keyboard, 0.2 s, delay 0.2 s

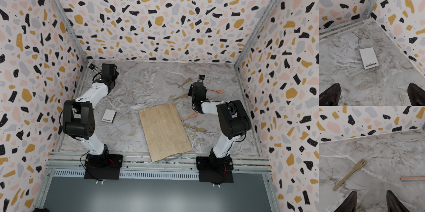R 255 864 646, 15 44 88, 98 5 -19, 45. L -311 789 657, -38 58 72, 65 -39 65, 92. Camera 960, 1 87 50, 100 -2 0

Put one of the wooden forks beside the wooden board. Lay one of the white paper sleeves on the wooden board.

R> a15 f4 w37 k5 e9 j2 x1 L> a1 f29 w32 k6 q5 j2
